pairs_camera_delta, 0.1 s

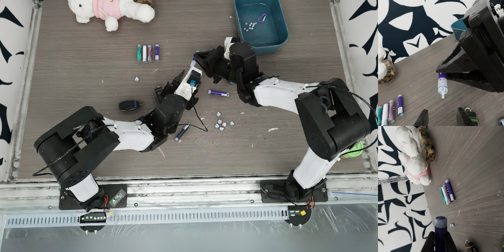R 29 -217 858, -71 -44 55, 28 54 80, 12. L -5 -152 829, 30 -82 49, 87 45 22, 33. Camera 861, 1 -29 -96

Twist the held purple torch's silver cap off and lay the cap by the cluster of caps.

R: position x=+0 y=+0 z=+0 rotation rx=+0.1 ry=+0.0 rz=+0.0 grip=-12 | L: position x=+8 y=-20 z=+0 rotation rx=-1.9 ry=+3.8 rz=-2.2 grip=+1
